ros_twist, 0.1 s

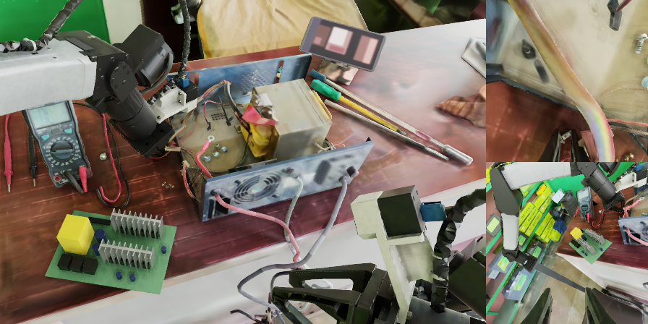R 6 -109 238, 64 68 -36, 47 -71 -53, 34. L 360 -25 15, 10 -31 -94, -87 -49 7, 13. Camera -81 3 573, 55 -25 -80, -26 -96 12

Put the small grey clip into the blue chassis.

right_twist: {linear: {x: 0.000, y: 0.000, z: 0.000}, angular: {x: 0.00, y: 0.00, z: 0.00}}
right_gripper: {position: 0.035}
left_twist: {linear: {x: 0.000, y: 0.000, z: 0.000}, angular: {x: -0.02, y: 0.00, z: 0.04}}
left_gripper: {position: 0.009}
